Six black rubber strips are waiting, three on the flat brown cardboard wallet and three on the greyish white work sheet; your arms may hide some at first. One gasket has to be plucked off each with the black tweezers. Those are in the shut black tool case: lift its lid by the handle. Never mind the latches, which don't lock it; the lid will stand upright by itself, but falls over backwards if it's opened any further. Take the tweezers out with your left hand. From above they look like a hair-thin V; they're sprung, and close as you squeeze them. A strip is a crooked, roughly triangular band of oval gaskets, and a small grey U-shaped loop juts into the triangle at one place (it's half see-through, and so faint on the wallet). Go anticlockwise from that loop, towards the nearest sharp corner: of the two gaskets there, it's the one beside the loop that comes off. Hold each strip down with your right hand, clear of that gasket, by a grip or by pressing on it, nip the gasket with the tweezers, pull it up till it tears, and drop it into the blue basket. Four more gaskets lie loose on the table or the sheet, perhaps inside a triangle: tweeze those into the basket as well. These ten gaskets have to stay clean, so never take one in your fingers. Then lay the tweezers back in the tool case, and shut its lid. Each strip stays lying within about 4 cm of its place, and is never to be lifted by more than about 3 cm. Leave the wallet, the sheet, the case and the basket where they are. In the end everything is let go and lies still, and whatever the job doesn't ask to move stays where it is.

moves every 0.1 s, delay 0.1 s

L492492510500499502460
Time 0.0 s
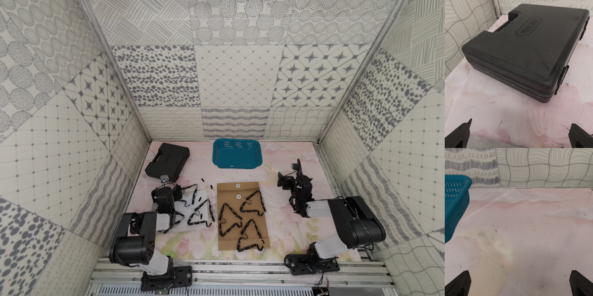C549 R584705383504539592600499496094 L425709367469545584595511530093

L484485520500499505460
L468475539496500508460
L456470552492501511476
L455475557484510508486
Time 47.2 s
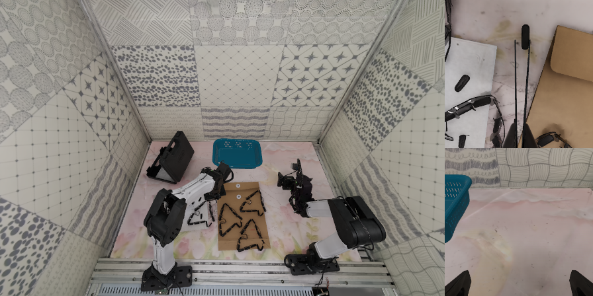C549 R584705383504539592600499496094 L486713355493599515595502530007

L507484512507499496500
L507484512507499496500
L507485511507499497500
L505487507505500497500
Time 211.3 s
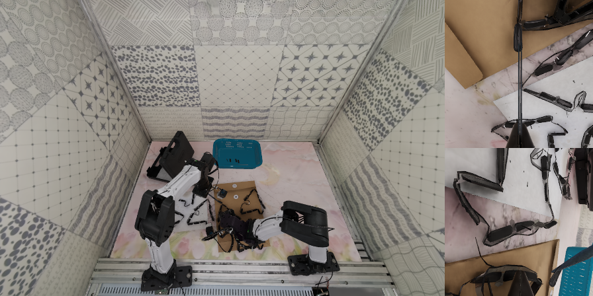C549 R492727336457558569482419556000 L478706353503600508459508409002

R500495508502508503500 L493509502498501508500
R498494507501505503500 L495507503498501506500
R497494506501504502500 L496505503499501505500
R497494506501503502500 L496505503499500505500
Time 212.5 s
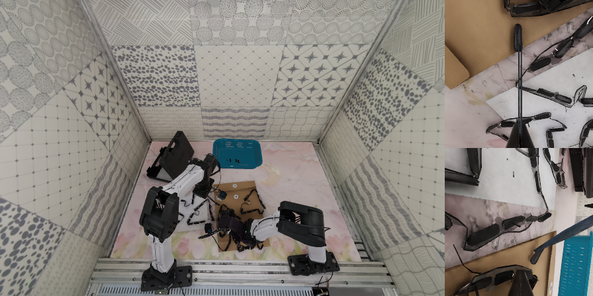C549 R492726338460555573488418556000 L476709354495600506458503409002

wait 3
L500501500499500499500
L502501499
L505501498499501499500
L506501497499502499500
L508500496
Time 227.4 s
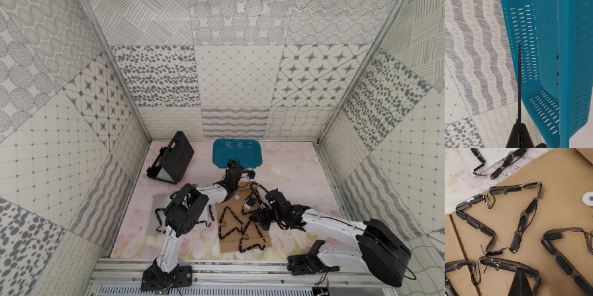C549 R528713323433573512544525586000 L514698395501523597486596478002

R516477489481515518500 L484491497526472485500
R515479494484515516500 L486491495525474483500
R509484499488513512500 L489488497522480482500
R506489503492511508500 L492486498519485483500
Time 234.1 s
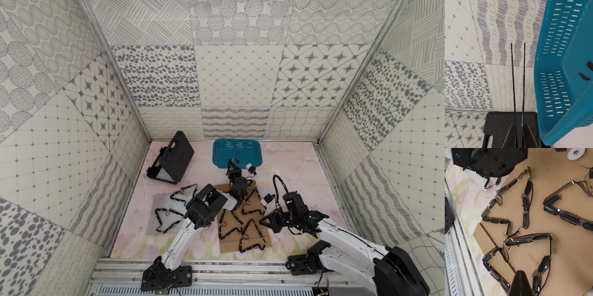C549 R536709320424564510555556563000 L510700395470496595507600507007

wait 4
L500500500500500500495
L500500500500500500495
hold
hold
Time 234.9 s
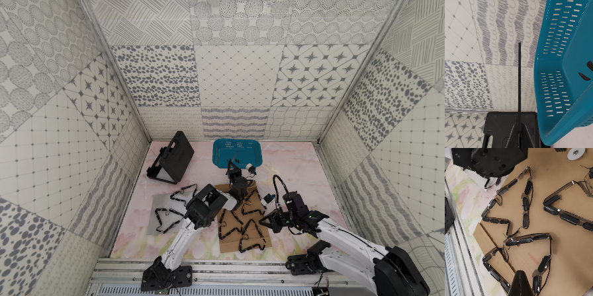C549 R536709320424564510555556563000 L510700395470496595507600507002

hold
L500500500500500500505
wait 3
L500500500500500500514
L500500500500500500507
hold
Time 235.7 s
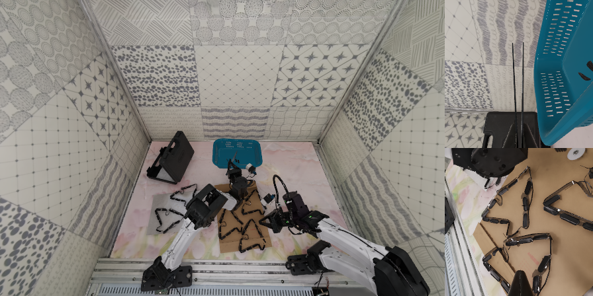C549 R536709320424564510555556563000 L510700395470496595507600507011

hold
hold
hold
hold
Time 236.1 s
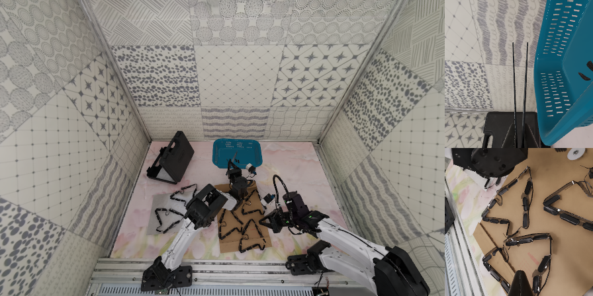C549 R536709320424564510555556563000 L510700395470496595507600507007

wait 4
L500492500499501494500
L500484500498501488500
L500483500494501479500
L499478500492502472500
L499478499489502466500
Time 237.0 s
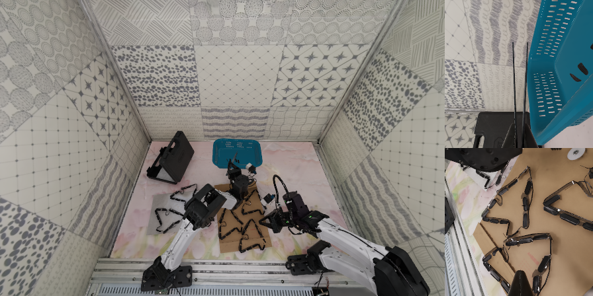C549 R536709320424564510555556563000 L510699395470505595520598501007

L500485499487503464500
L501494499484503464500
L499500498482503464500
L496501497481503463500
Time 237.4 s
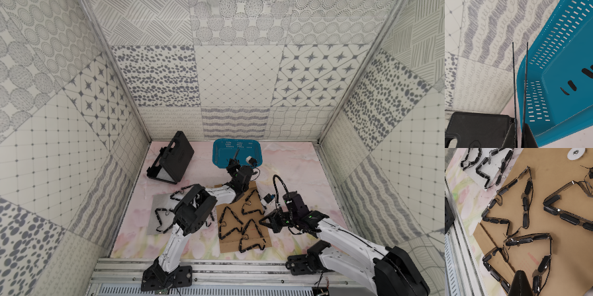C549 R536709320424564510555556563000 L512694395479525595551585489007

L496497496482503462500
L498490493482502462500
L500485492483501461500
L499475487483501461500
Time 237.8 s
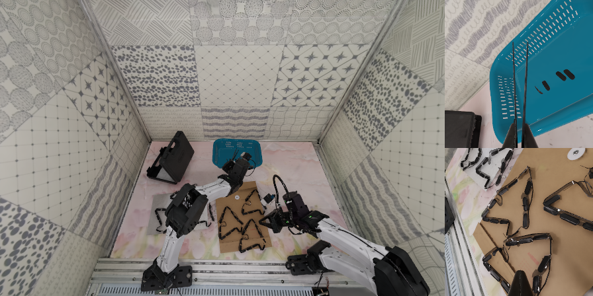C549 R536709320424564510555556563000 L510695395493546588576560475007

L497469483482500461500
L492448476486502466500
L489430471490503469500
L484419469501508484500
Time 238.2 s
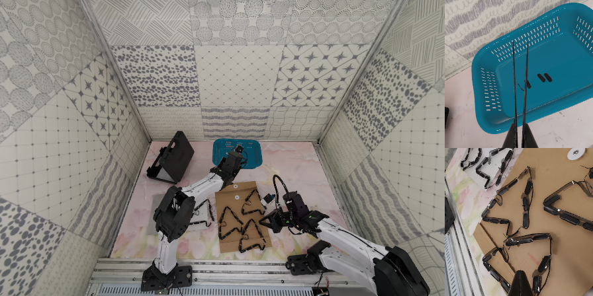C549 R536709320424564510555556563000 L508685391510559580590528468007

L480417471509512498500
L479436475513514513500
L478458479513515524500
L479483484510516532500
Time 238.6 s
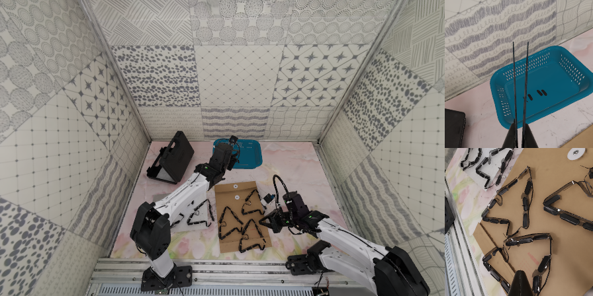C549 R536709320424564510555556563000 L503659384520547586587533462007

L480495487508517535500
L482511488502520535500
L484521488497523534500
L487537485489525530500
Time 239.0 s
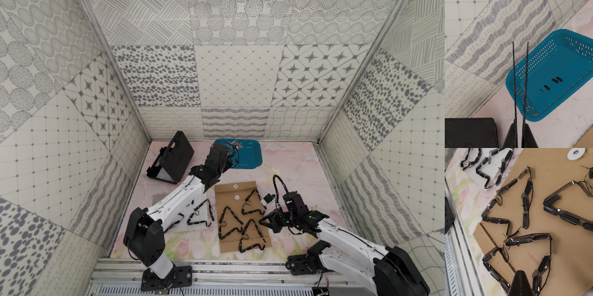C549 R536709320424564510555556563000 L500662382519550585564559451007

L489550481482527526500
L491559474475527519500
L493564469470526514500
L493561462466524507500
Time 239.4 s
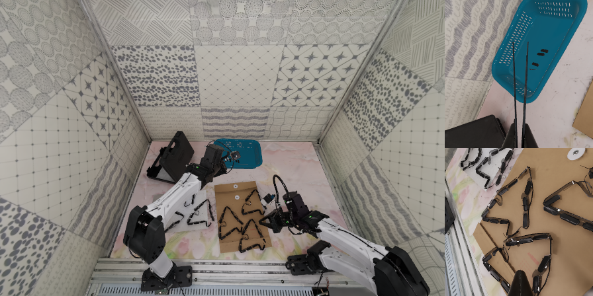C549 R536709320424564510555556563000 L496676378523569568538559428007

L494552457464522502500
L493542452463519497500
L493536448462516495500
L491531442461516493500
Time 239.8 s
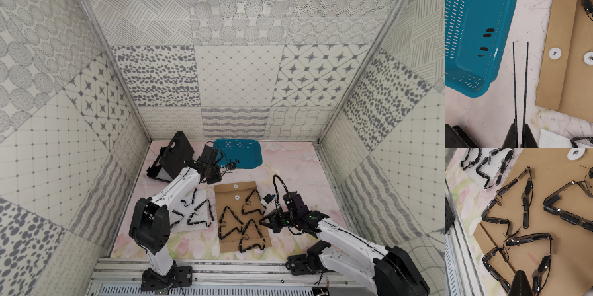C549 R536709320424564510555556563000 L493691369531587538523531408007

L489527439460516492500
L485523442467521496500
L482520446474527498500
L483516459487532503500
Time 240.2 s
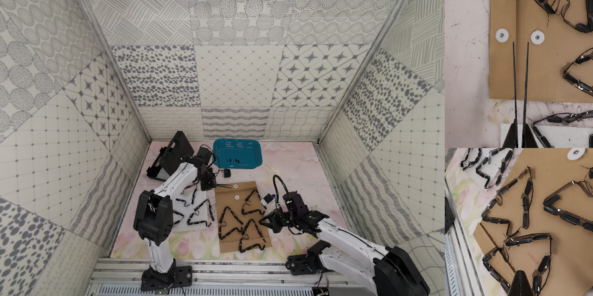C549 R536709320424564510555556563000 L488700358535593505508502400007

L484513472497535506500
L485511484505534508500
L484512492509532510500
L484514494507526510500
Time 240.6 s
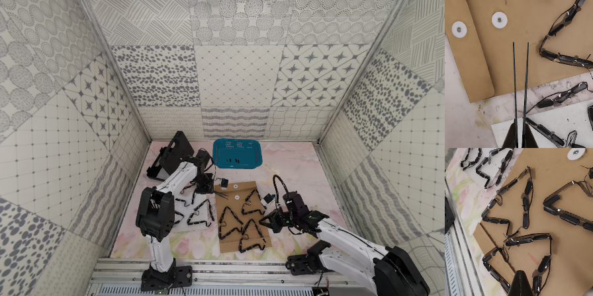C549 R536709320424564510555556563000 L484704355530596499478506403007

L486516493504521510500
L490514490500514507500
L493511488497509505500
L495508486495506503500
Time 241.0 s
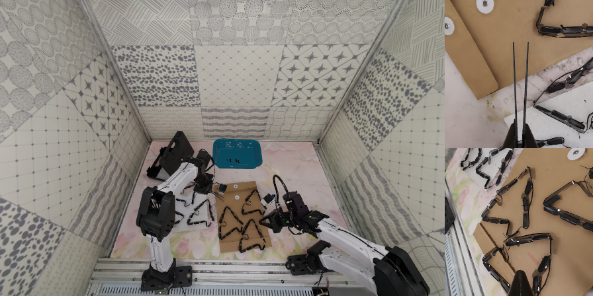C549 R536709320424564510555556563000 L482706357523597503463512408007

L496507486495504502500
L496506485494503502500
L496506485494502502500
L497505486494502502500
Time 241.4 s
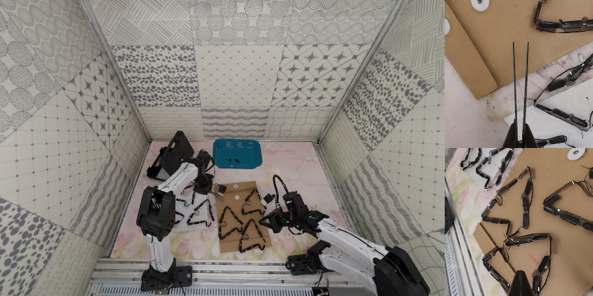C549 R536709320424564510555556563000 L482707356522597503461512409007

L497504488495501501500
L498502492497500501500
L499501495
L500499498
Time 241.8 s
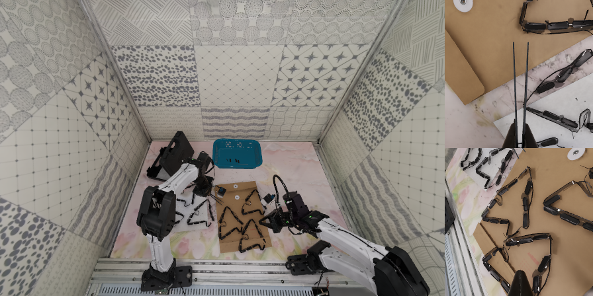C549 R536709320424564510555556563000 L481708353521598498460507409007

L500498500
L500498501
L500498501
L500498501
L500498501
L500498501
L500498501
L500498501
L500498501
L502503499499501500500
L504507496497501500500
L505509495496502500500
L505512494495502500500
L504511495495502500500
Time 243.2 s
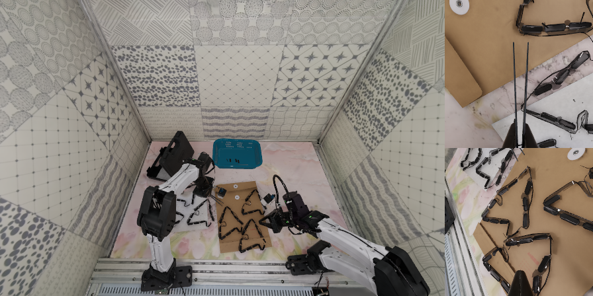C549 R536709320424564510555556563000 L482709352521598497459506409007

L503510496496501500500
L503507496497501500500
L503506497497501500500
L502506497497501500500
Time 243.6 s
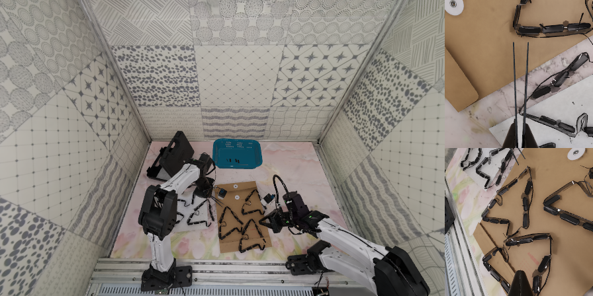C549 R536709320424564510555556563000 L482710352520598496458505409007

L502506497
L502505498
L502503499
hold
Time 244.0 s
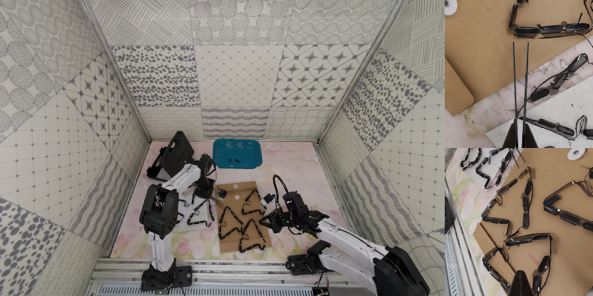C549 R536709320424564510555556563000 L482712351519598493458502409007

L502499500
L501498501
L501498501
L501499501
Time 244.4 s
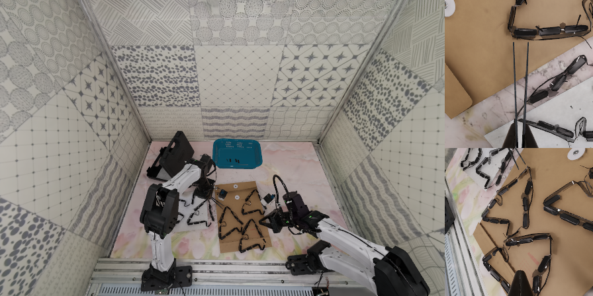C549 R536709320424564510555556563000 L482712351520598493458502409007

L501499502
L501499502
L500499502
hold
hold
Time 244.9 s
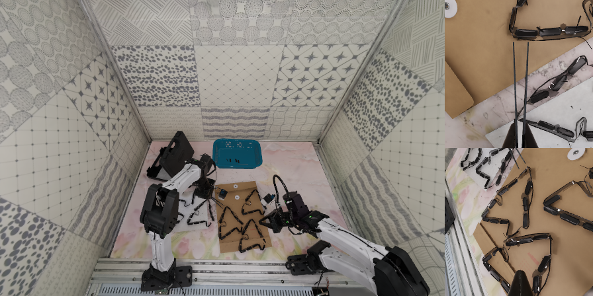C549 R536709320424564510555556563000 L482711351520598493458502409007

hold
L500503500499498500500
L500507499497497501500
L499509499497496501500
L499510499496495501500
L499506499498496501500
L499503500499497501500
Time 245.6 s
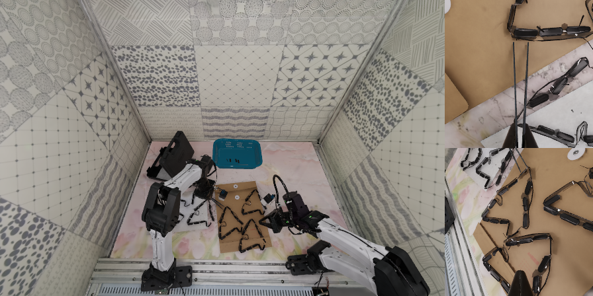C549 R536709320424564510555556563000 L482714351519598490460499408007

hold
hold
L499504500498496501500
L499506499497495501500
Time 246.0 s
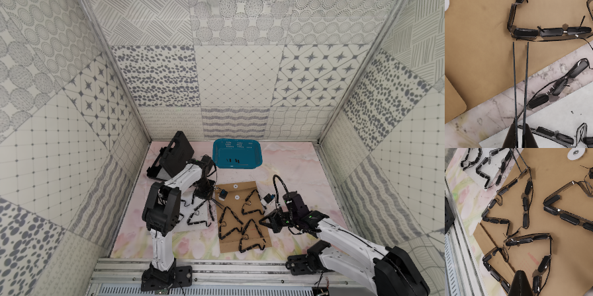C549 R536709320424564510555556563000 L482714351519598490461498408007

L499506499498495501500
L499503499499496501500
hold
hold
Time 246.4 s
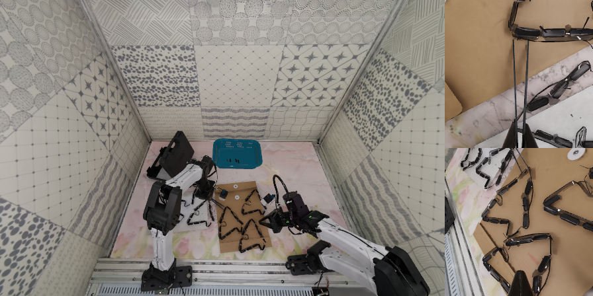C549 R536709320424564510555556563000 L482715351518598489464496407007

hold
hold
hold
hold
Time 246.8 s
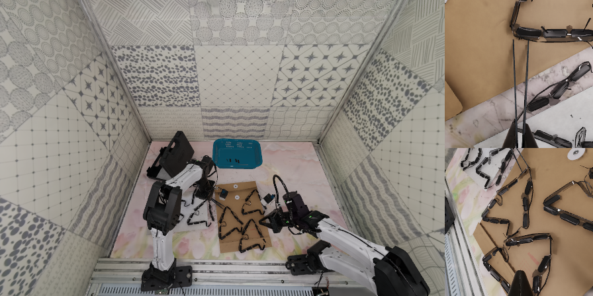C549 R536709320424564510555556563000 L482715351519598489465496407007

hold
hold
hold
hold
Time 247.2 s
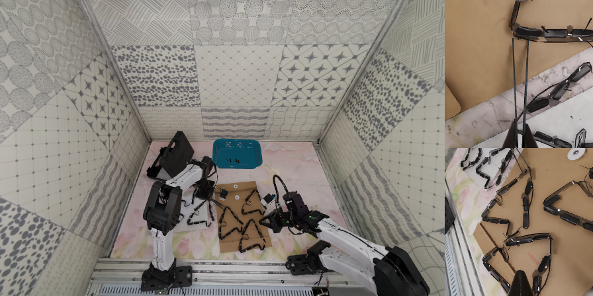C549 R536709320424564510555556563000 L482716351518598488465496406007

hold
L497500502
L495500503500501500500
L493501503
L493501504500502500500
L493501503
L495501502
L497501502
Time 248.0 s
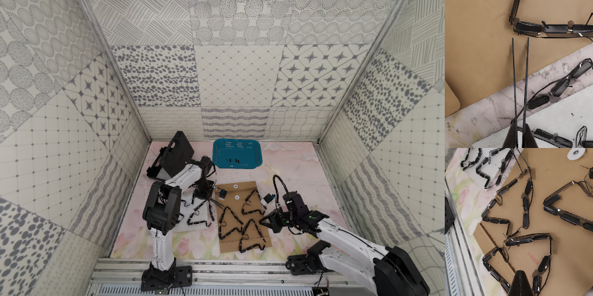C549 R536709320424564510555556563000 L481716351519598489465496407007

L497501501
L497501501
L497501501
L498501501
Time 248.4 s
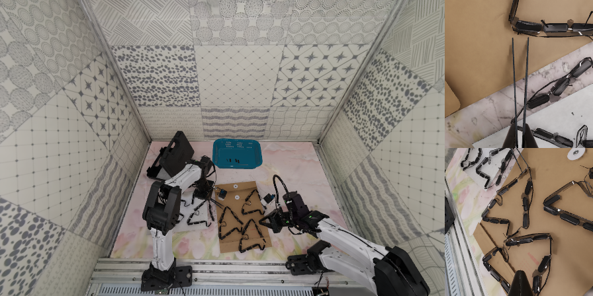C549 R536709320424564510555556563000 L481716351519598489464496407007

L498501501
hold
hold
hold
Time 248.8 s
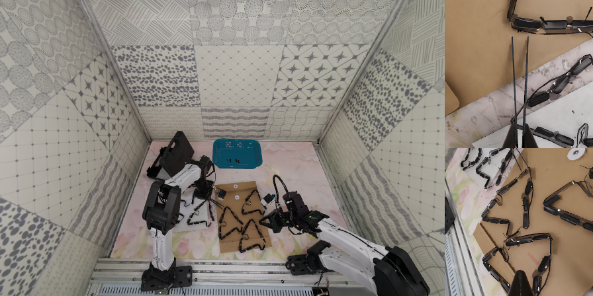C549 R536709320424564510555556563000 L480716351518598488463496407007

hold
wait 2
L500501500
L500503499
L500503499499500500495
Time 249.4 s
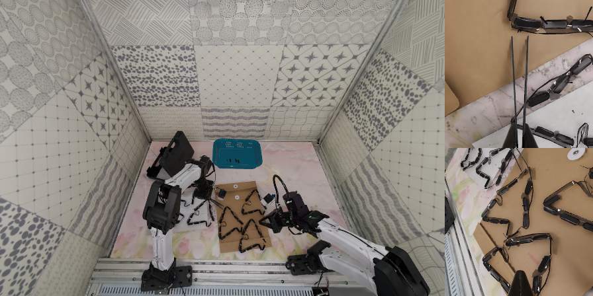C549 R536709320424564510555556563000 L480716351518598488463496407007

L500503499499500500495
L500503499
L500502500
hold
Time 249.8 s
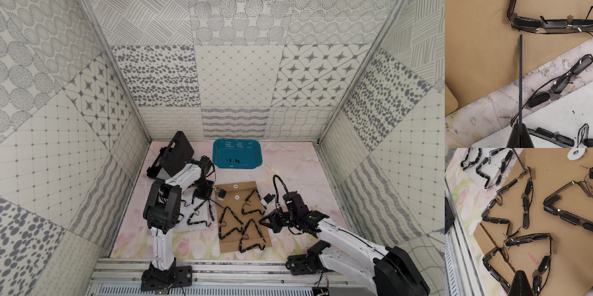C549 R536709320424564510555556563000 L480717351518598488463495407002

hold
L500501500500500500507
hold
L500503499
L500504499
L500505499499500501500
L500506498
L500506499
L500505499
L500504499
L500504499
L500504499
L501504499
L500503499
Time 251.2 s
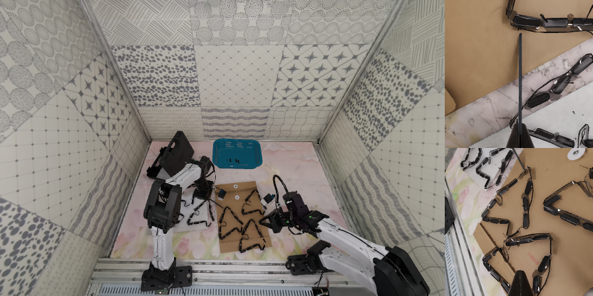C549 R536709320424564510555556563000 L480717351518597487463494407002

L500503499
hold
hold
hold
hold
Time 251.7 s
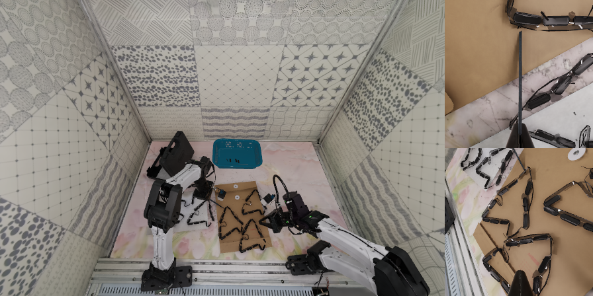C549 R536709320424564510555556563000 L480718351518597487463494407002

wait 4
L501484503504500498500
L502469506509500496500
L511455516515499491500
L521441527521499485500
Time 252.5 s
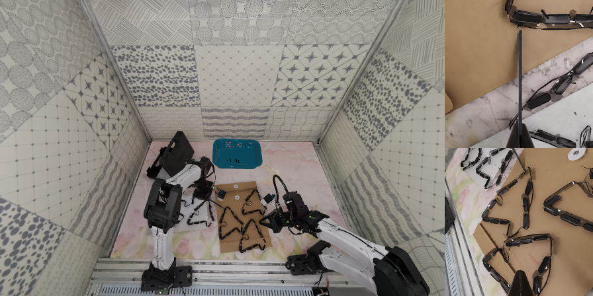C549 R536709320424564510555556563000 L480716352518598489463497407002

L538444544524499478500
L553451557525500472500
L560455565529501471500
L562455567532502473500
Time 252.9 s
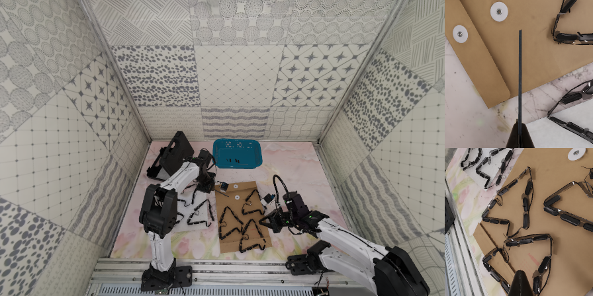C549 R536709320424564510555556563000 L489705364535593511466523409002

L556458566536500479500
L550457566539498484500
L538458562541493491500
L526464558541487497500
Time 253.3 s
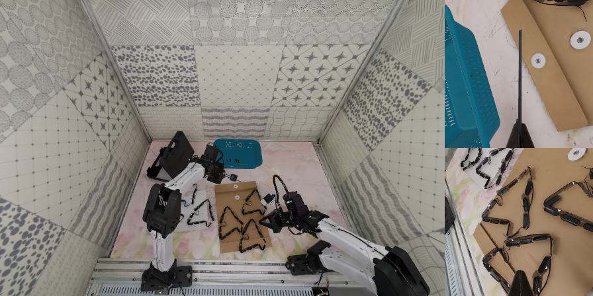C549 R536709320424564510555556563000 L504700379547580538470554422002

L514467553540482500500
L506464551540478501500
L499460547540475501500
L494458544540472501500
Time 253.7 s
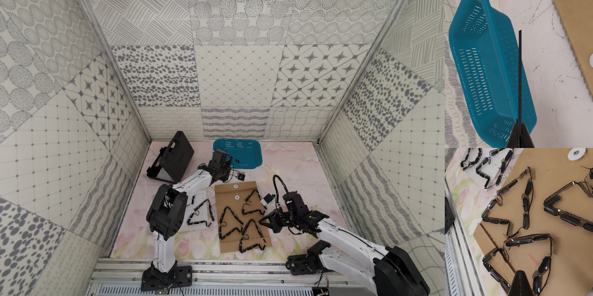C549 R536709320424564510555556563000 L508700388534566567476575438002

L491458537539470499500
L488459532538469498500
L485460525537468495500
L483460520537467493500
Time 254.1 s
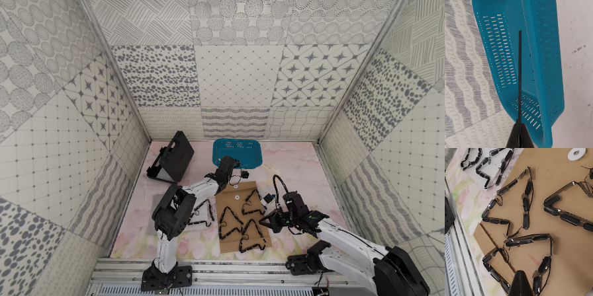C549 R536709320424564510555556563000 L507699394511545589482589457002

L484465514537466489500
L485469509537466486500
L489478505534470483500
L492483503532474481500
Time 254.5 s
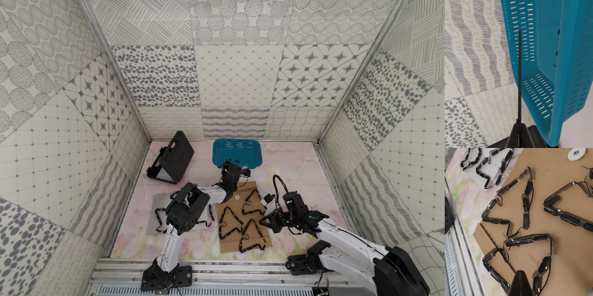C549 R536709320424564510555556563000 L506702396486520597492597479002

L494483504527481482500
L497479506523486483500
L498468507519491486500
L500463506515494488500
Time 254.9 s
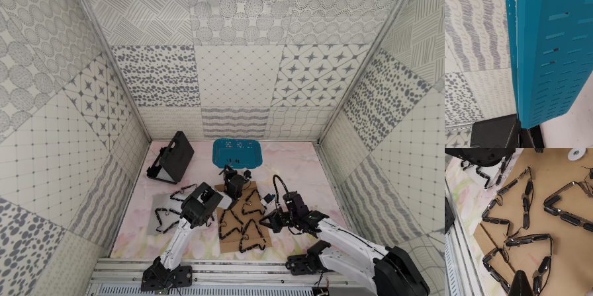C549 R536709320424564510555556563000 L505709396473508596501600492002

L501464505512497490500
L502469505510498491500
L502471505509499492500
L503472505509499492500
